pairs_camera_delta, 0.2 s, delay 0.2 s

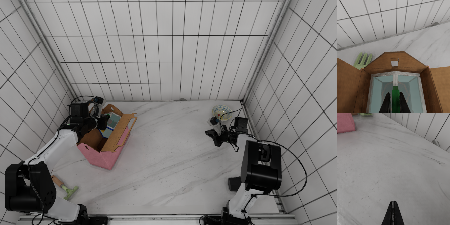R 209 110 949, -68 -7 73, 61 -62 50, 0. L -315 25 901, 24 -20 95, 96 21 -20, 10. Camera 898, -1 -66 -75

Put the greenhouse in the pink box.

R: position x=+0 y=+0 z=+0 rotation rx=+0.0 ry=+0.0 rz=+0.1 | L: position x=-1 y=+32 z=+32 rotation rx=-3.9 ry=-0.8 rz=-0.4 grip=-10
